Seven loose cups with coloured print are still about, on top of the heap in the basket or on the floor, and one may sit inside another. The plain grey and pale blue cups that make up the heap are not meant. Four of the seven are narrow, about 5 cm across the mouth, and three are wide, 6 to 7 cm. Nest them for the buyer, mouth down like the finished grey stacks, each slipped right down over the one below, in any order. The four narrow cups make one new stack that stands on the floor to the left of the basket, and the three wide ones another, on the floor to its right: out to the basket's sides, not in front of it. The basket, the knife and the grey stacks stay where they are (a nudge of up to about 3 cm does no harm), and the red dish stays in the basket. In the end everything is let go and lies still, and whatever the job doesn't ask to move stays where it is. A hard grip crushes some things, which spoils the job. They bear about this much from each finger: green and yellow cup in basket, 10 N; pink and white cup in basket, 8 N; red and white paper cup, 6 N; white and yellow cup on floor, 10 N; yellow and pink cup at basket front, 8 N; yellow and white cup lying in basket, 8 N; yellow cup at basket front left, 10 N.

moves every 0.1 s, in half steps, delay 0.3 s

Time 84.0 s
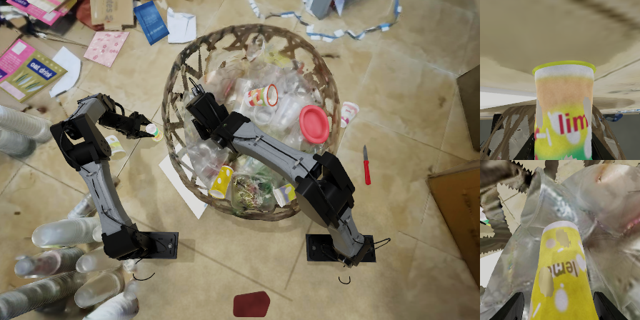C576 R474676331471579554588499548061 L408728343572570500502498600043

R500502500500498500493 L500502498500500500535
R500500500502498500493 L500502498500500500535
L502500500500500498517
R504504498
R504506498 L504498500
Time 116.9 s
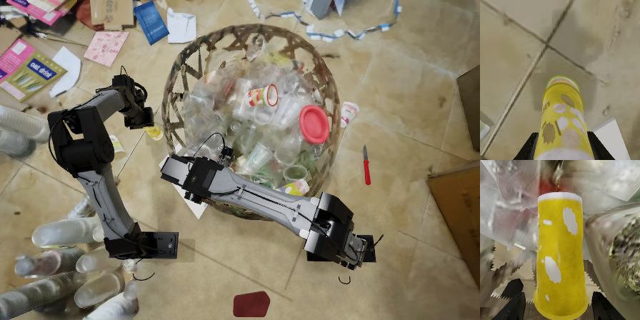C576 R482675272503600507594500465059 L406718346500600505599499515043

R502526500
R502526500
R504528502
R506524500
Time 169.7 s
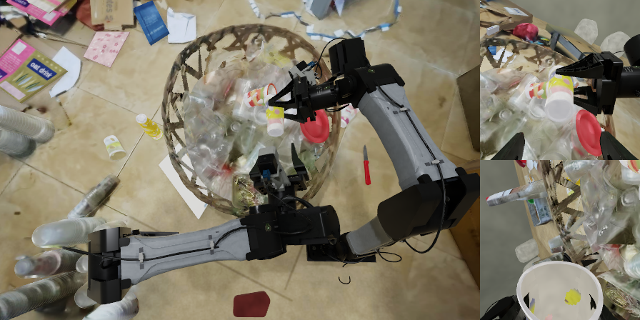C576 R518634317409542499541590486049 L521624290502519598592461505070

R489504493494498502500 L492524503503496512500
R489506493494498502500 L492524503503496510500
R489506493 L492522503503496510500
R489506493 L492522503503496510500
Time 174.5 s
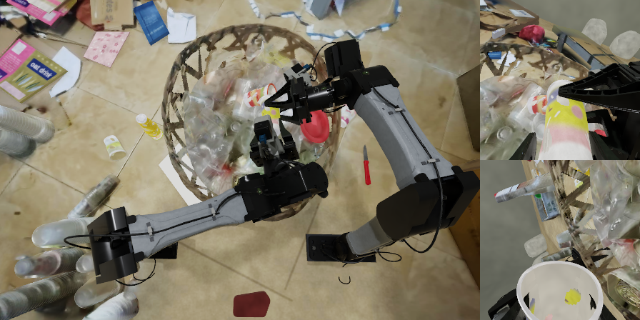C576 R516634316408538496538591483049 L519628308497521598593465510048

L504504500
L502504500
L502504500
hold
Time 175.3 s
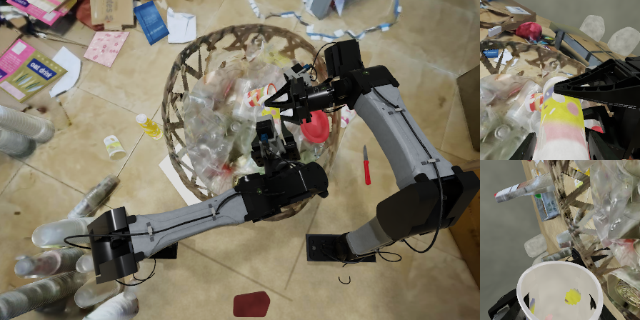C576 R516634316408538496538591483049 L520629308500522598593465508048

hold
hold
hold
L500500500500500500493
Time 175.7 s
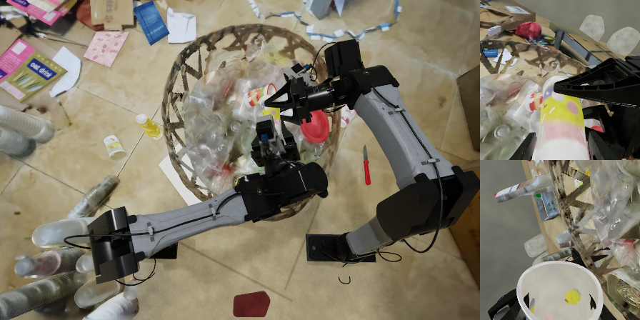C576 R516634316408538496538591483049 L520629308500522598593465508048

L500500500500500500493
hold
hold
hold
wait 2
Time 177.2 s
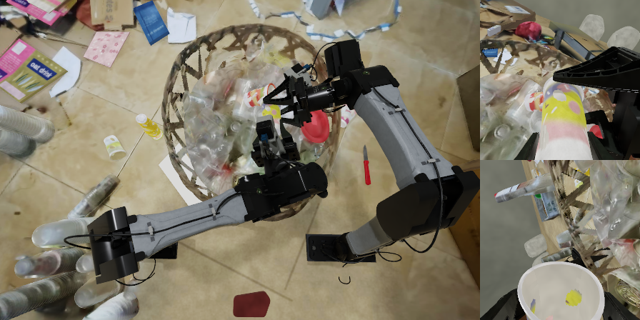C576 R516634316408538496538591483074 L520629308500522597593465508042

R506496500
R512494499
R532486502
R551476507
R569470515510498501500
R579470519514498501500
R591492512535500482500 L488500501496500502500
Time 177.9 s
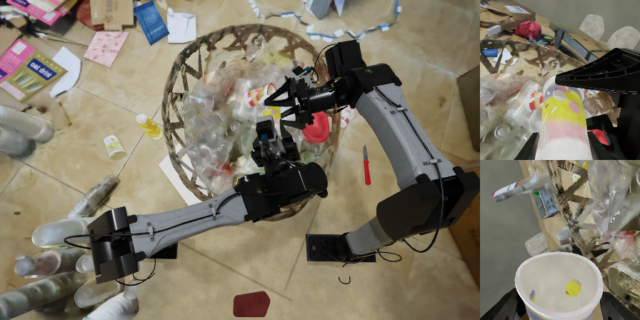C576 R519632314408539494539589478074 L520629308500522597593465508042

R602510503552502462500 L478500502492500507500
R613534488554508440500 L444498508483502517500
R621544476553512426500 L415490514475502520500
R632556471546512419500 L379474522467500518500
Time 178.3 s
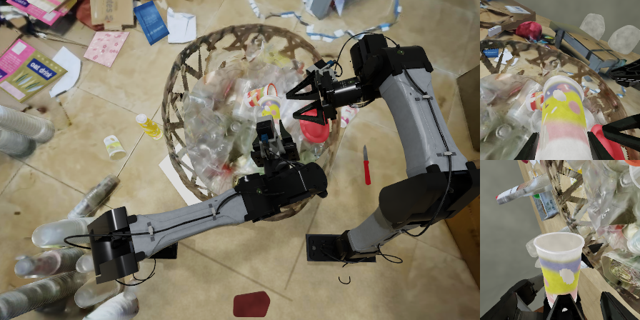C576 R533629316410544499543588483074 L519631308499524597595470509042

R644570470538514413500 L358464528463498515500
R643570474530510416500 L352468532461496509500
R634562473524508418500 L354478532458496507500
R605546479518506435500 L358484532458494501500
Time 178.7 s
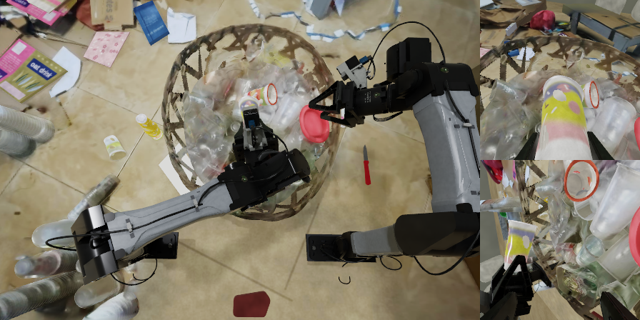C576 R551634313430568522570571502074 L501632313489541591598492515042

R583534480510504449500 L362480532460494497500
R555524486504504468500 L366472531463494491500
R537520487500502478500 L368466529467494488500
R525516488499502486500 L369480525469492488500
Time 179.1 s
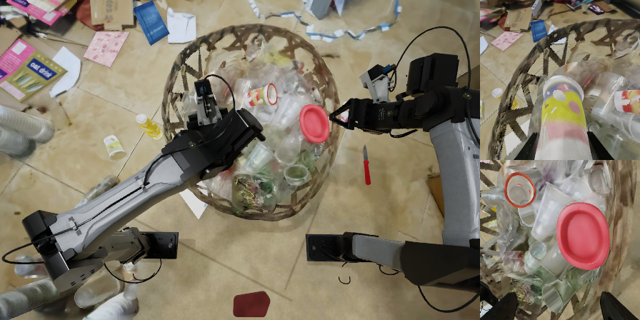C576 R566640311456583534589545507074 L473633321476561576596505526042

R519512489497502490500 L371494521471492490500
R517510489499502492500 L377520519467492492500
R517510491499502492500 L383540520462492497500
R517510489499502492500 L398568533452500495500
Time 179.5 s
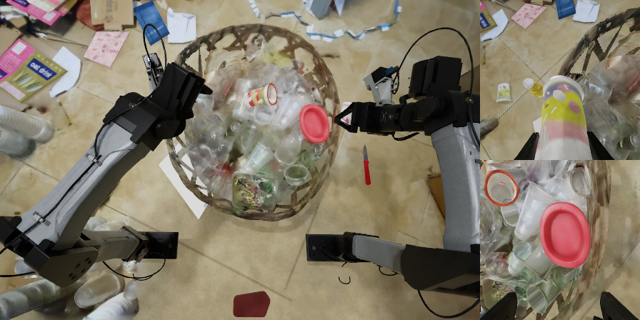C576 R569641311460585534592540507074 L446634328469576558593510536042

R517510489497502492500 L411592544441506492500
R517510489497502492500 L426604553434520479500
R517508489499502492500 L438604560435530464500
R515508489499502492500 L452608557449536451500
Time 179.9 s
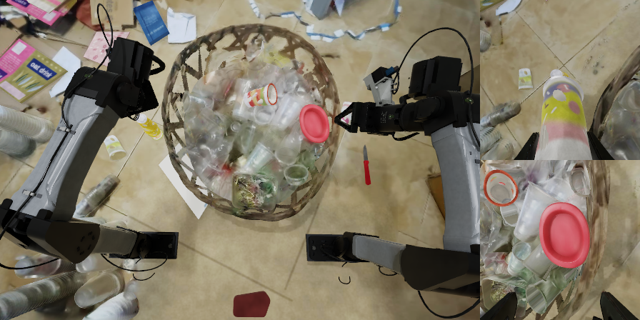C576 R569641311461585535592540507074 L424645333465588532589520540042

R515508489497502492500 L462612553460536445500
R515508489497502492500 L480594531477532454500
R515510489497502492500 L493574521489526463500
R515508491497502492500 L509538509500518476500
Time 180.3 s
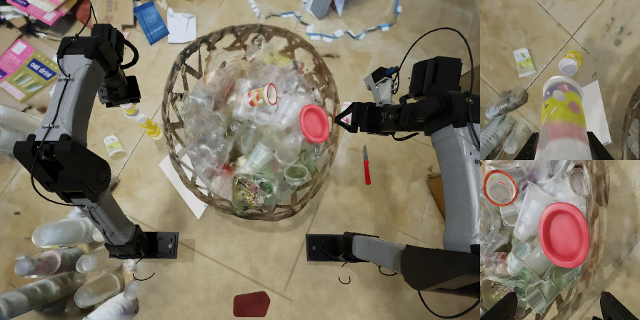C576 R569641311461585535592539507074 L409669342487599498596513524042

R515508489498502494500 L514522505501512484500
R515508489498500494500 L514514497499506490500
R513508489498500494500 L510510493497504492500
R513508491498500494500 L507508491498502494500
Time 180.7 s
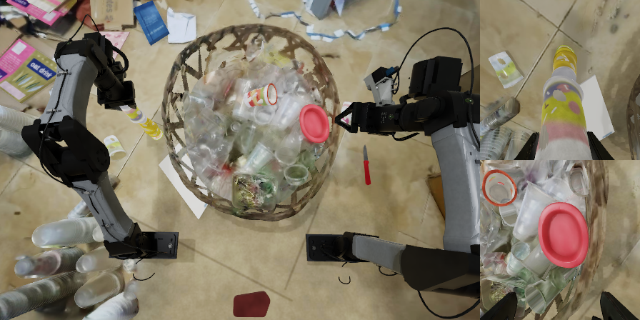C576 R569641311461585535592539507074 L407676344497600497599503516042

R513508489498502494500 L508506493498500494500
R513508491498502494500 L506504494
R513508489498502494500 L506504496
R513508489498502494500 L506504496
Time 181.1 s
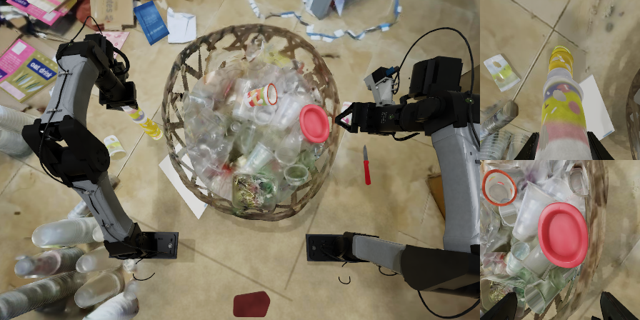C576 R569641311461585535592539507074 L408677344499600497599502514042

R513508489498502494500 L506504496
R513508489498502494500 L506504496
R513508489498502494500 L506502496
R511508489 L506504496
R510506493 L504504496
R506504496 L504504494
R504504496 L504502494
R504504496 L504504494
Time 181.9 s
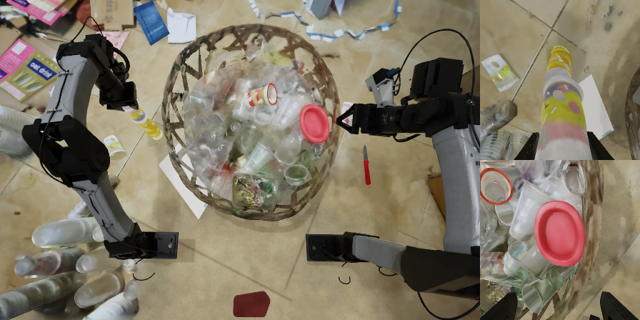C576 R570642310463586535593537506074 L408677344500600497599501514042

R502504496 L504502496
R502504496 L504502496
R502504496 L504502496
R502504496 L504502496
R502504496 L504502496
R502502496 L502502496
L502502496
L502502496
L502502496
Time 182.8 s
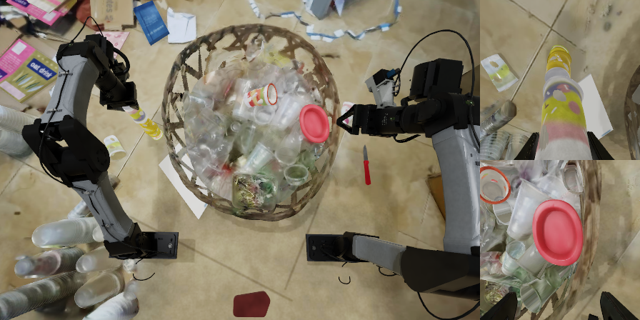C576 R571642310464587534593537506074 L409677344500600497599500514042

L502502496
L496508502
L490512507498500500500
L489514513
L493506513
L493500515502500502500
L493498517
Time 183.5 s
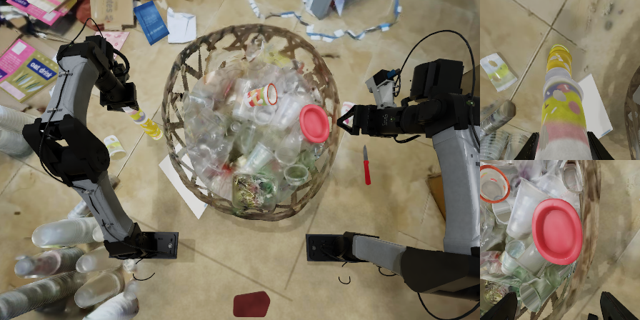C576 R571642310464587534593536506074 L408680344501600495599500515042

L491504517
L491508515500500504500
L493504511
L493498511
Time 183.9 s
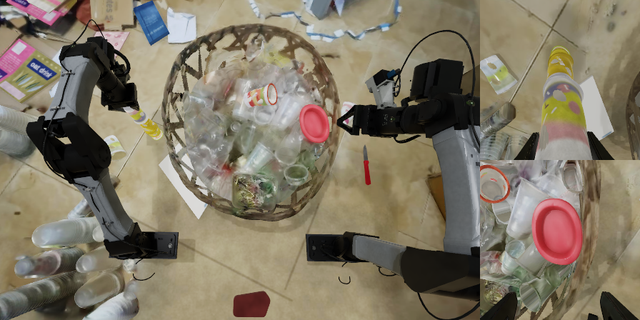C576 R571642310464587534593536506074 L407681345501600494599500515042

L495492510
L495492510
L495492510
L495492508
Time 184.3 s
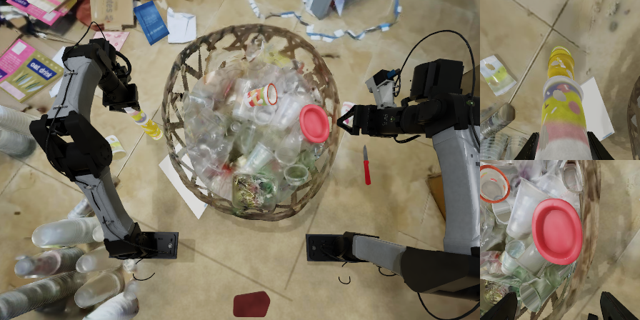C576 R571642310464587534593536506074 L407683346501600494599500515042

L495492508
L495492508
L495492508
L495492508
L495492508
L495492508
L495492508
L495492508
L495492508
L495492508
L495492508
L495492508
L495492508
L495492508
L495492508
L496494506
L496496504
L496498502
L496498502
L496498502
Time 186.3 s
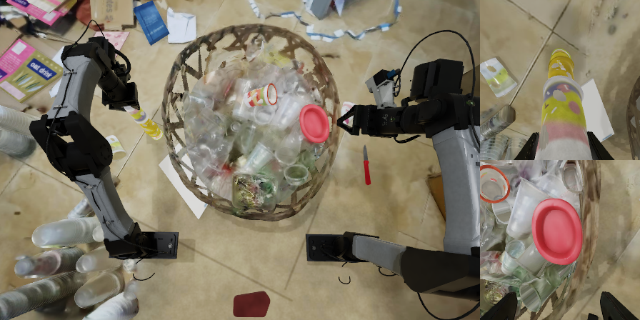C576 R571642310464587534593536506074 L407682347501600495599500515042

L496498500
L494498500
L494498500
L492498499
L492498499
L494498498
L496498498
L496498498
L496498498
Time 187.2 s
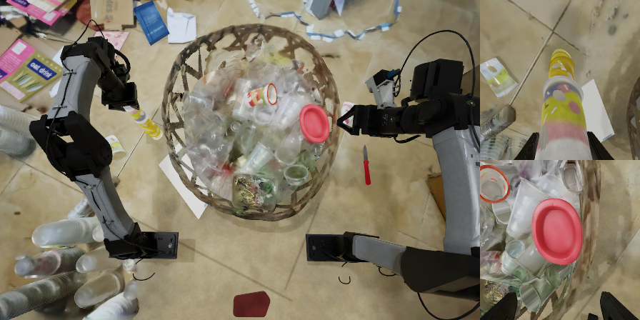C576 R571642310464587534593536506074 L406682347501600495599500516042

L496498498
L496498498
L496498498
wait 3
L498504498
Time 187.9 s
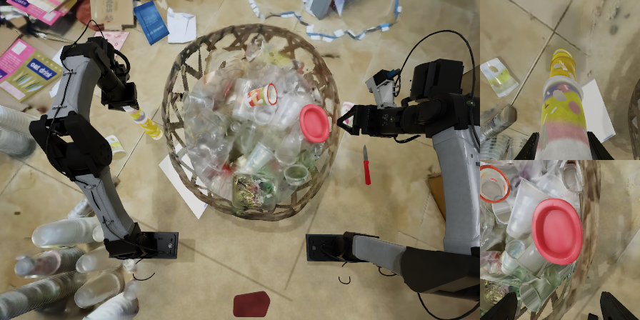C576 R571642310464587534593536506074 L406682347500600495599501515042

L498510498498500500500
L500512496
L500518496496500498500
L502524494494500498500
L502524494494500498500
L502526494492500499500
L502526494492500499500
L502524496
L502520498
L500518498496500498500
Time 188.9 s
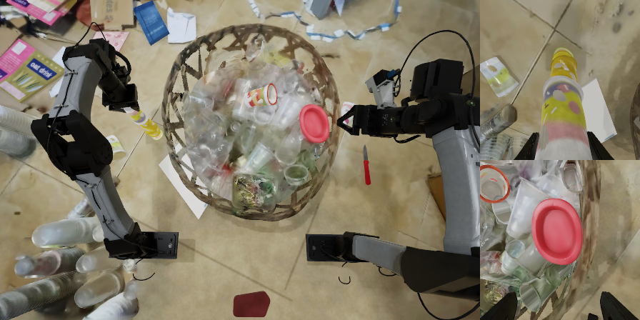C576 R571642310464587534593536506074 L406685346500600492599501515042

L502520496
L502524496494500498500
L502524498
L502520498496500498500
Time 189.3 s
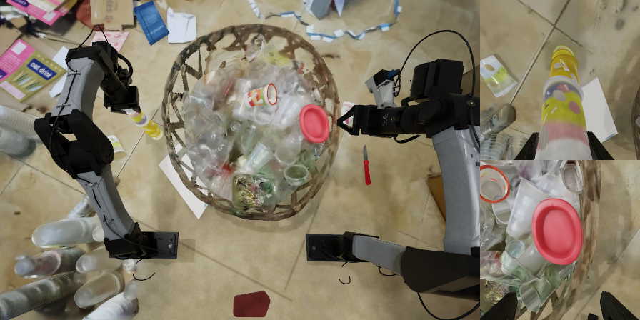C576 R571642310464587534593536506074 L406688346501599490599501515042

L502522496
L502526496
L502524496
L501526492
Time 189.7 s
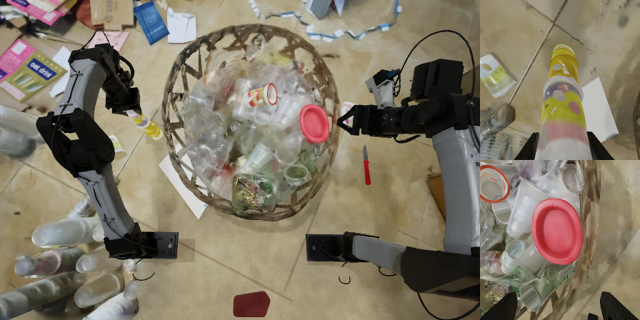C576 R571642310464587534593536506074 L406690345501599488599501515042

L503530490
L503528490
L503526492500500500500
L503526492
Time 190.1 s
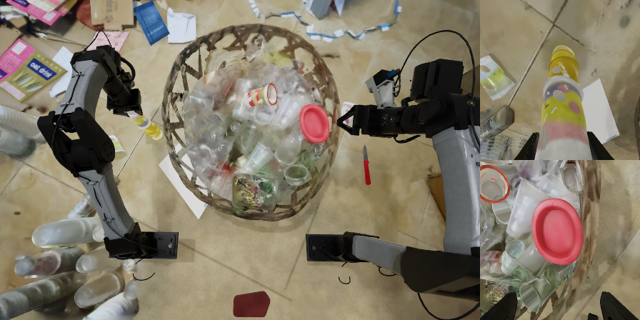C576 R571642310464587534593536506074 L406692345501599488599501515042

L503518490
L502510494
L502510496504500500500
L502508496
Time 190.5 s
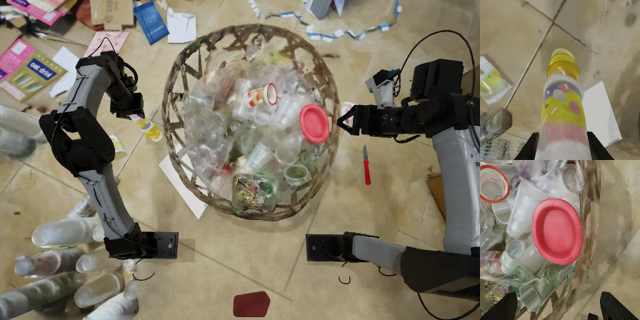C576 R571642310464587534593536506074 L406696344501599488599501515042

L504504494
L502502498
L502502496504500500500
L500500500500500500500
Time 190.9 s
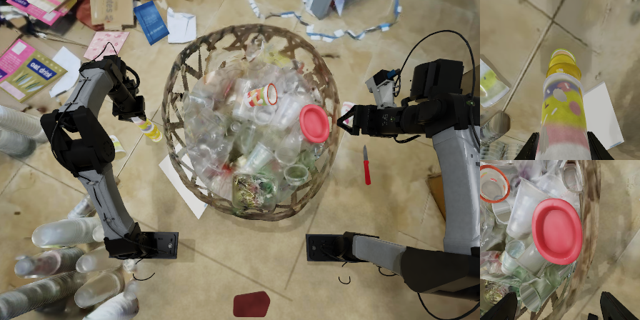C576 R571642310464587534593536506074 L406699344501599488599501515042

hold
hold
L498500504
L498500504502500500535
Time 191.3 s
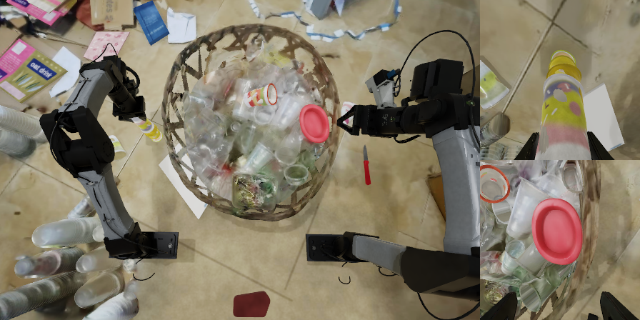C576 R571642310464587534593536506074 L406699344501599489599501515042

L498500504502500500535
L500500504502500500516
hold
hold
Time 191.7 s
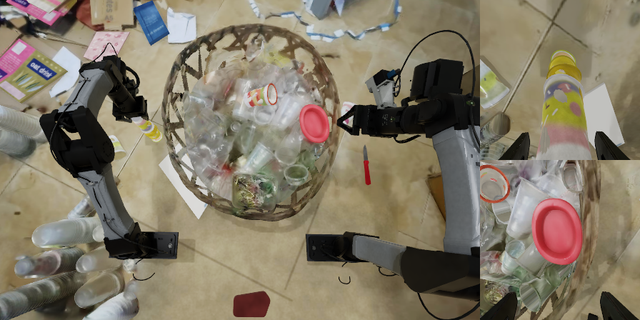C576 R571642310464587534593536506074 L406699344501599489599501515076

hold
L500494502
L500488502
L500464504
L501440510
L501402518
L502376522506502500500
L525362516516520493500
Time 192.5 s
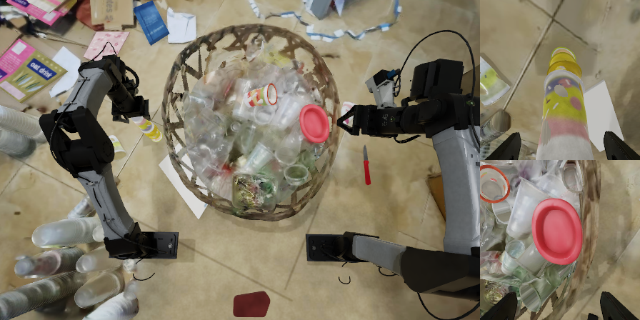C576 R571642310464587534593536506074 L406696343501599487599501515076

L549366509525538484500
L582372490528556474500
L608350493542568467500
L636352493552576462500
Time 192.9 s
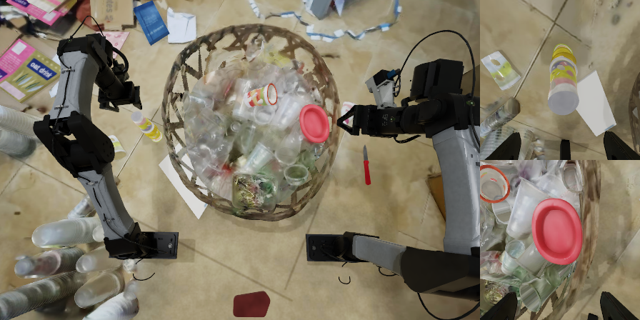C576 R571642310464587534593536506074 L406678344502599488600500509076

L652376489549580458500
L664410495547580457500
L672434498545578457500
L680446499545578455500
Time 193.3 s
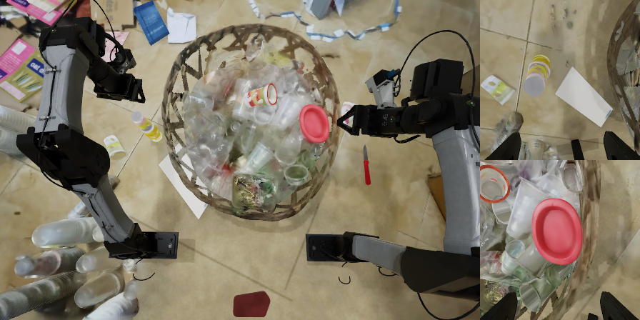C576 R571642310464587534593536506074 L422657344515599508596488474076

L684446497545578453500
L682444493543578451500
L682444489541578453500
L678446488541580453500
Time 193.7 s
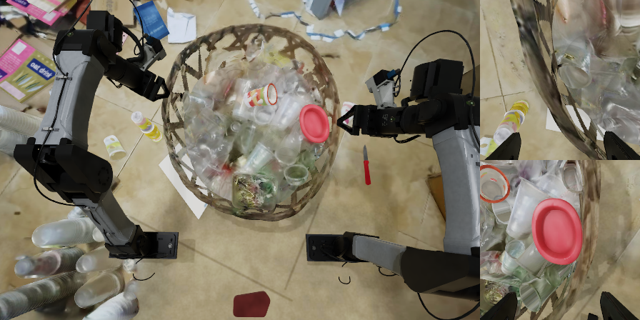C576 R571642310464587534593536506074 L447652347538590521575483436076

L673454486541582455500
L670468488539582455500
L666478488539582455500
L663494481541580455500
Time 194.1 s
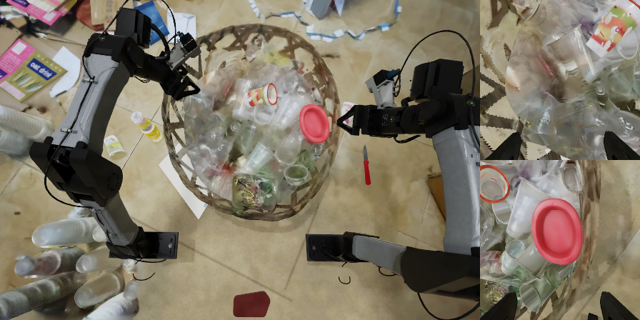C576 R571642310464587534593536506074 L473645348563575520542489410076

L659502475541578455500
L628512469531562462500
L600520469522546468500
L560514472511528479500
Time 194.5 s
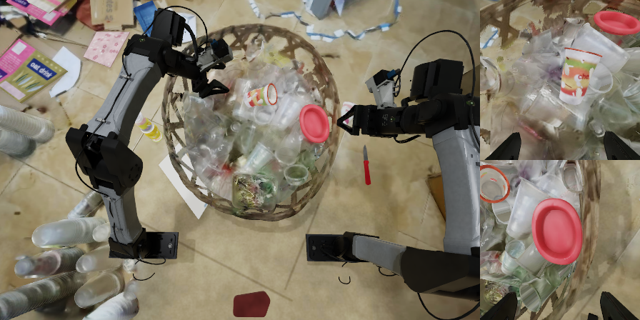C576 R571642310464587534593536506074 L497648348580559506504505400076

L536516471499518486500
L522516474495512490500
L518514477493510492500
L516510475491510493500
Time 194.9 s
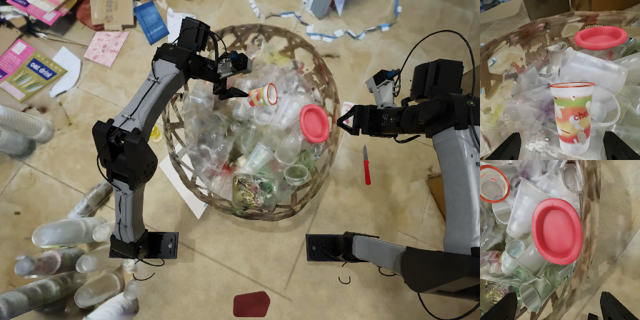C576 R571642310464587534593536506074 L508650347586551500489518402076

L516504477493510492500
L516504477493510492500
L516504477493510492500
L517506479494508494500
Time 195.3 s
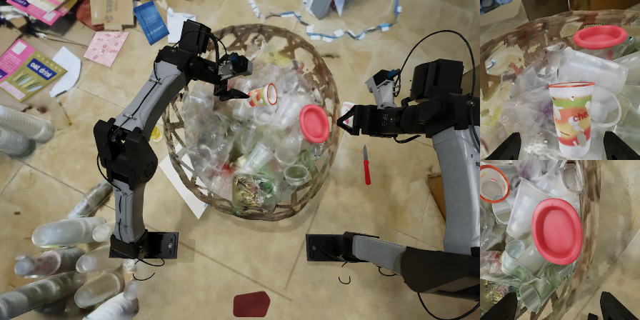C576 R571642310464587534593536506074 L508651347586550499489518402076

L517506479492508495500
L517506479492508495500
L517506479494508494500
L517506479494508494500
L517506479492508495500
L517506479492508495500
L517506479494508494500
L517504479494508494500
L517506479492508495500
L517506479492508495500
L517506479494508494500
L517506479494508494500
L517506479492508495500
L517506479492508495500
L517506479494508494500
L517506479494508494500
L517506479492508495500
L517506479492508495500
L517510479491508493500
L515516479491506491500
L521530481487502485500
L522536476483498483500
L520516473479500485500
L526494466481502489500
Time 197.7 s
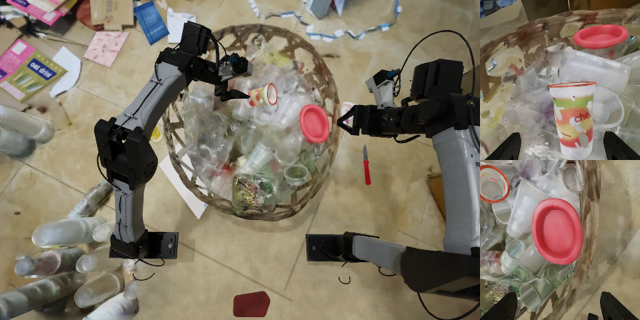C576 R571642310464587534593536506074 L509656348588547501490520402076

L532476472489506489500
L534482470491506491500
L532484472493506490500
L530490474491506493500
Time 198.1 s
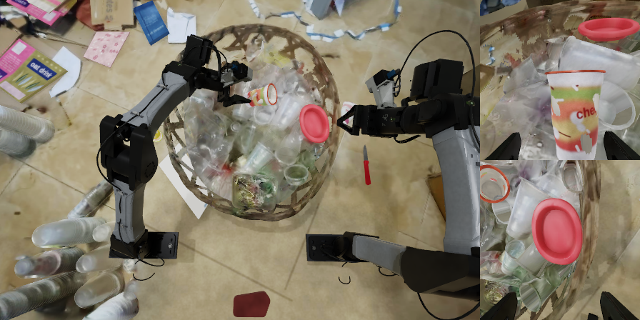C576 R571642310464587534593536506074 L510660348589546501494515401076

L528494474492506495500
L528494476494506494500
L525494478494506494500
L519498481494506496500
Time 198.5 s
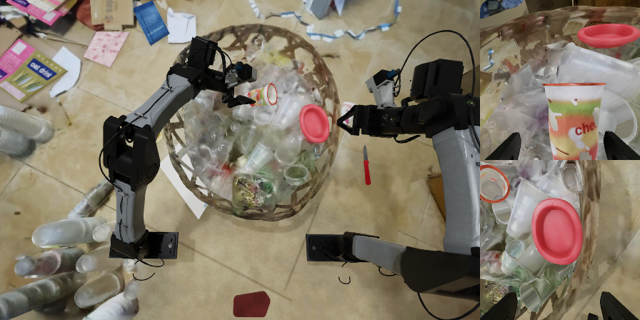C576 R571642310464587534593536506074 L513660347590545501493515401076

L515498481494504496500
L513498483494504496500
L513498483494504496500
L513498481494506496500
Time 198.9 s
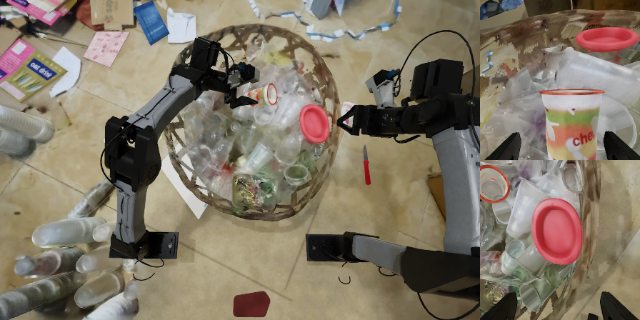C576 R571642310464587534593536506074 L514660347590544500493515401076

L513498481494506496500
L513498481494506496500
L513498481494506496500
L513498483494506496500
L513498483494506496500
L513498483494506496500
L513498483496506496500
L513498483496506496500
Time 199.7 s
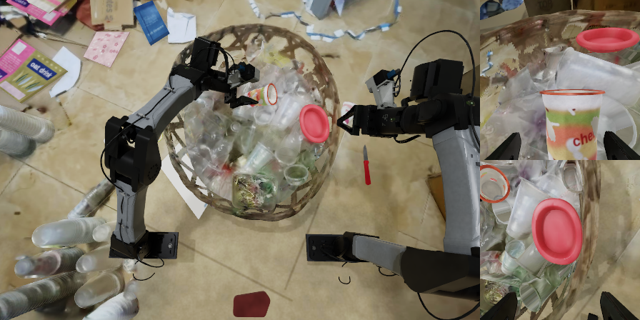C576 R571642310464587534593536506074 L514660347590544500493514401076

L513498483496506496500
L513498483496506496500
L513498483496506496500
L513496483496506496500
L513498483496504496500
L509498487496504496500
L505498490494504496500
L503498490494504496500
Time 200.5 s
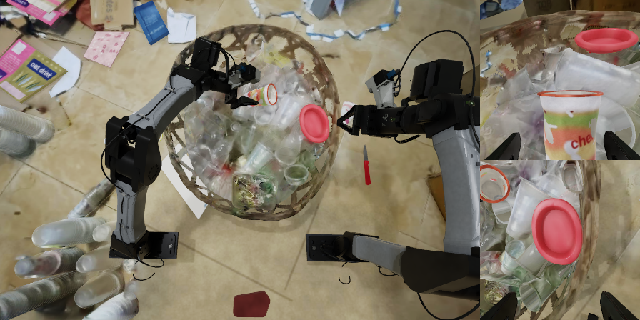C576 R571642310464587534593536506074 L516659346590544500492514401076

L503498490494502496500
L503498490496502496500
L503498490496502496500
L503500490496504498500
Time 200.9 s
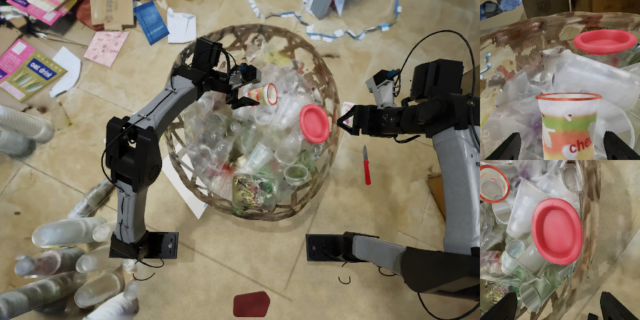C576 R571642310464587534593536506074 L516659346590544499492514401076

L503500490494504498500
L503498490
L505496492
L506496494
